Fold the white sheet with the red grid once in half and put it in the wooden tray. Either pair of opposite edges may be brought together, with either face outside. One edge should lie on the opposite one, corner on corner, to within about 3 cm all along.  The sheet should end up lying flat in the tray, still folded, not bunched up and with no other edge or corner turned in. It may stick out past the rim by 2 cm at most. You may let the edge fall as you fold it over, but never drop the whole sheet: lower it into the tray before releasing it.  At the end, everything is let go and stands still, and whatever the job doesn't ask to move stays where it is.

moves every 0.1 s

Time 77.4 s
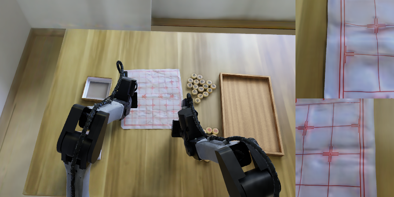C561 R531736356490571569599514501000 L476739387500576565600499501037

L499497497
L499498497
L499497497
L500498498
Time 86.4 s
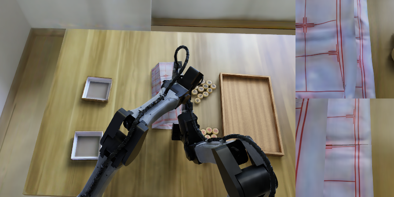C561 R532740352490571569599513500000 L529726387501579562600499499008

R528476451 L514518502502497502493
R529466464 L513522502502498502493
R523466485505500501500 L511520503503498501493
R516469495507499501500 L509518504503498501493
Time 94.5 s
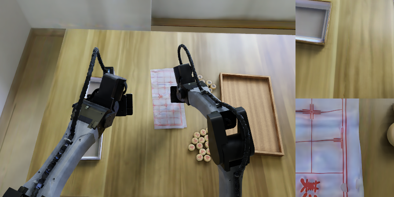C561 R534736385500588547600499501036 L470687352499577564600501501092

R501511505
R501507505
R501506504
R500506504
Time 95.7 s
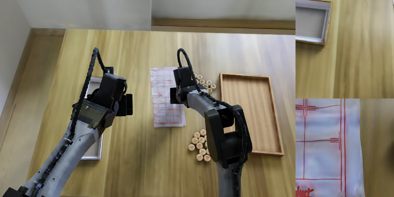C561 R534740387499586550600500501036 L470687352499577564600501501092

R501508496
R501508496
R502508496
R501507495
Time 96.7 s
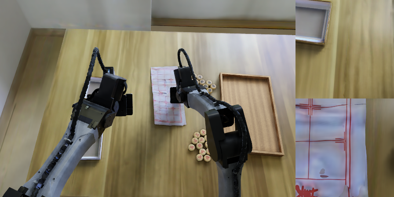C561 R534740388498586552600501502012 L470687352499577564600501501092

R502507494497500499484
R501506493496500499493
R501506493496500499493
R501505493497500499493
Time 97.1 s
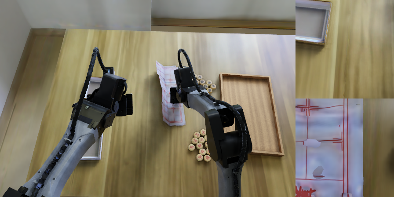C561 R534740388498586552600501502008 L470687352499577564600501501092

R501505493497500499493
R501505493497500499493
R501505493497500499493
R501505493497500499493
R502505494497500499493
R502505494497500499493
R502505494497500499493
R501505494497500499493
R502505494497500499493
R500494494497500499493
R499482494497500499493
R496466494497500499493
R495451495
R491432499
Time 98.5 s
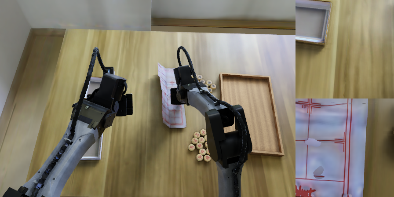C561 R534739383501591542600498502008 L470687352499577564600501501092

R485414506506500502493
R485416516511501503493
R487420527518502505493
R489429531521502506493
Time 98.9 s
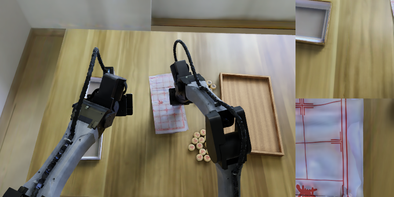C561 R533734377503595530600495504008 L470687352499577564600501501092

R491435533522503506493
R490435536523503506493
R489435538524503507493
R489438537523502506493
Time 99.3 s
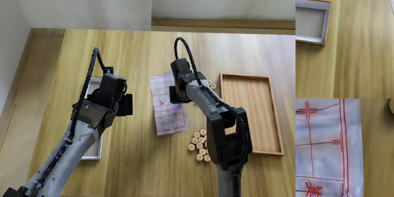C561 R533729379502594534600496503008 L470687352499577564600501501092

R490428531520501505493
R491426523515501504493
R495431513509500502493
R500441503503500501493
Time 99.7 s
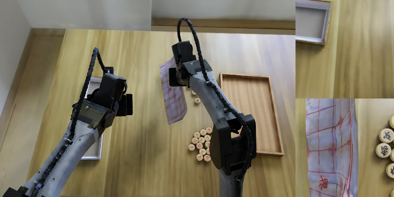C561 R530705388499587549600500502008 L470687352499577564600501501092

R505456497
R506467495
R506486495497500499493
R504502496496499499493
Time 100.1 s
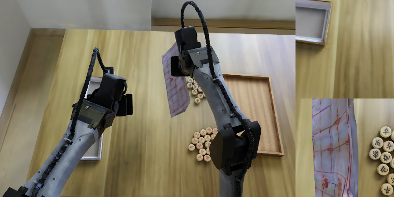C561 R530691387499586551600501502008 L470687352499577564600501501092

R503513498496499499493
R502512501
R501510504
R501509504
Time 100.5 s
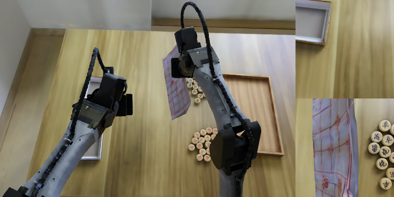C561 R531692385499587549600500502008 L470687352499577564600501501092

R501509504
R501509504
R500508504
R499506504
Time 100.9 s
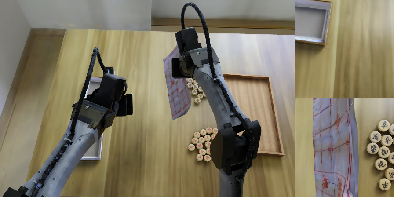C561 R531693386500587549600500501008 L470687352499577564600501501092

R498505503
R499504501
R499502500
hold
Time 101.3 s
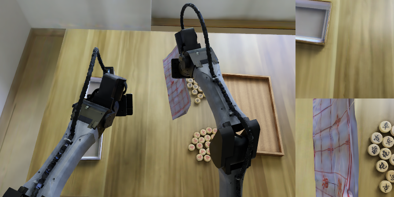C561 R531694386499587549600500502008 L470687352499577564600501501092

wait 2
R513500496500502500493
R526499493500503500493
R539497489500504500493
R544483488503504500493
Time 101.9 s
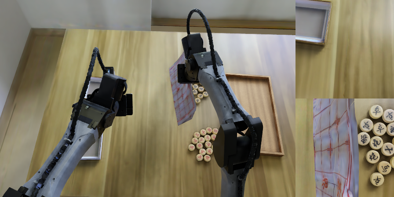C561 R540702384502591542600499498008 L470687352499577564600501501092

R539471490507503501493
R536468490508501501493
R536473489507500501493
R538479488505500501493
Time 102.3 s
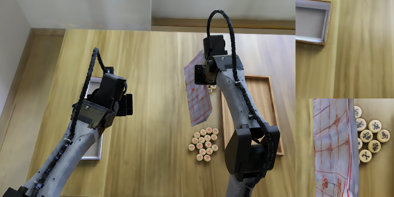C561 R554698380503589545600499494008 L470687352499577564600501501092

R527482491505500501493
R526482491505500500493
R528481490505500500493
R534480488505500500493
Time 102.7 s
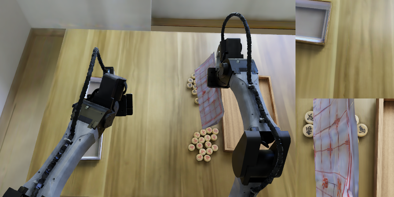C561 R564699378504590544600499492008 L470687352499577564600501501092

R527479491505500500493
R529480490505500500493
R529481490505500500493
R533482487504500501493
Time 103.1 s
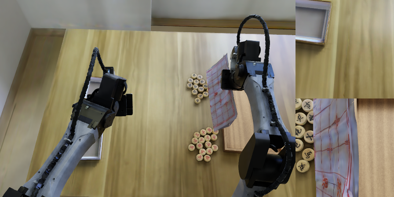C561 R575698375505589545599500489008 L470687352499577564600501501092

R525482490504500500493
R526484489505499500493
R527488488504498500493
R532490487504498500493
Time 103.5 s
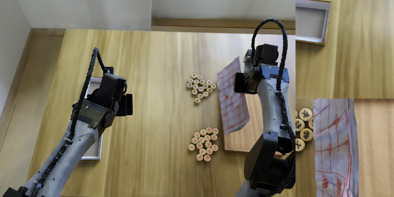C561 R586699371505589544599500487008 L470687352499577564600501501092

R531500490505499499493
R523512492505498499493
R513520495504497499493
R516517500506496499493
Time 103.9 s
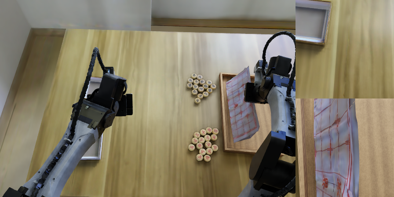C561 R595708367506590543599501486008 L470687352499577564600501501092

R524512504507497499493
R530512505507498499493
R532517504505498499493
R529525502503497500493
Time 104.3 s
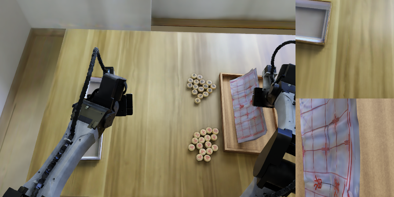C561 R606714366507588547599500486008 L470687352499577564600501501092

R528528501502497500493
R518518502502497500493
R514518503503497500493
R510518503503497500493
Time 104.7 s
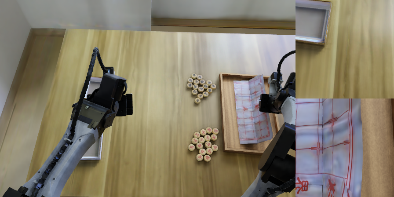C561 R613722366507588547599500486008 L470687352499577564600501501092

R509521503503497501493
R508522502502498501493
R506513502
R503509503
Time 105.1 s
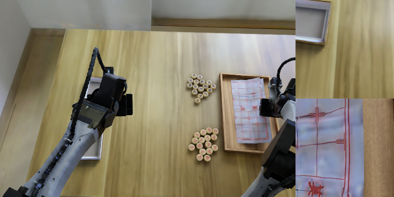C561 R616729365506588547599500487008 L470687352499577564600501501092

R501507504
R500509502
R500511501
R500510500
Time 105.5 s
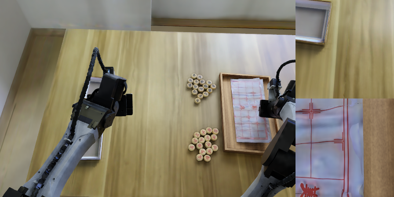C561 R617732366506588548599500487008 L470687352499577564600501501092

R500509501
R500508501
R499507501
R499505500
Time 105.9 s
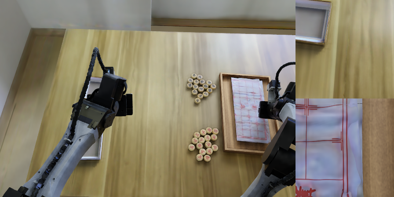C561 R618734366507587548599500487008 L470687352499577564600501501092

R498502500
R498501500
R497500500
R497501500
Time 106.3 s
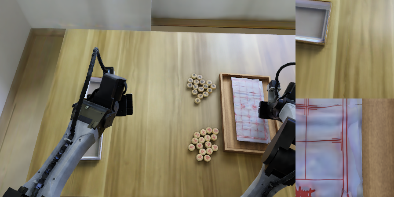C561 R618735366506587549599500488008 L470687352499577564600501501092

R498501499
R498500499
hold
hold
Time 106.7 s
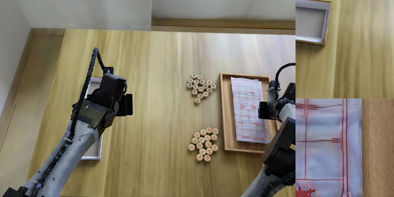C561 R617735366505587549599501488008 L470687352499577564600501501092

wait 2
R500499500499500500514
R500498500499500500513
R500492500499500500518
R500485500500500500508
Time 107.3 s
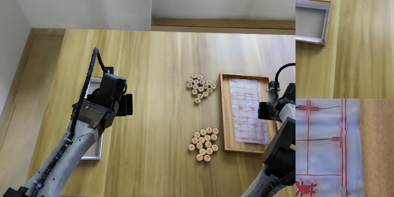C561 R617735365504588548599502488025 L470687352499577564600501501092

R501467500500500499523
R502448500501500499520
R502427493503500498540
R501412484504500497534
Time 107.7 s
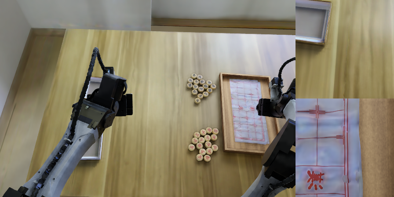C561 R617725364504589546599502488069 L470687352499577564600501501092

R500430484503500498533
R498441478502499499517
R494453471500499500508
R493467474
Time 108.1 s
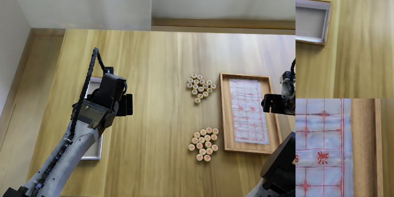C561 R617709358505588548599501488092 L470687352499577564600501501092

R495473484
R495482494
R497489497
R497489499
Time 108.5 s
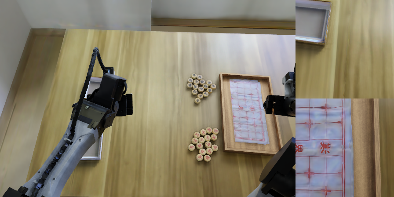C561 R616706355504588547599502488092 L470687352499577564600501501092

R498489500
R499488500
R500489501
R500490501
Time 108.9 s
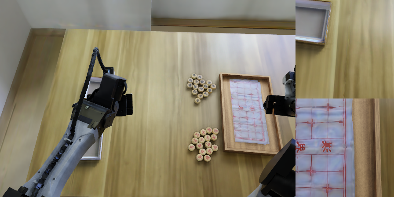C561 R616705354505588548599501488092 L470687352499577564600501501092

R501494502
R502497502
R501499501
hold
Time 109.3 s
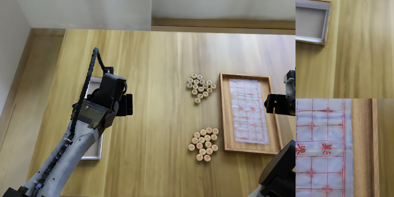C561 R616703355505587549599501488092 L470687352499577564600501501093

hold
hold
hold
hold
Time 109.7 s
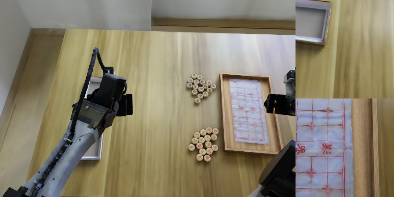C561 R616703355505587549599501488092 L470687352499577564600501501093

hold
hold
hold
hold
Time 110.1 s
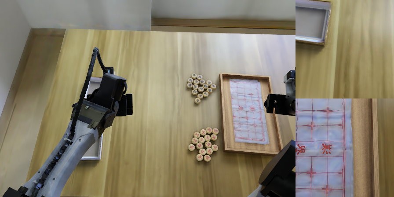C561 R616703355505587549599501488092 L470687352499577564600501501093

hold
hold
hold
hold
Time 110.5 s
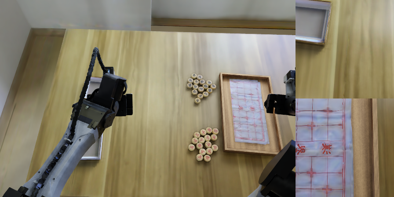C561 R616703355505587549599501488092 L470687352499577564600501501093

done
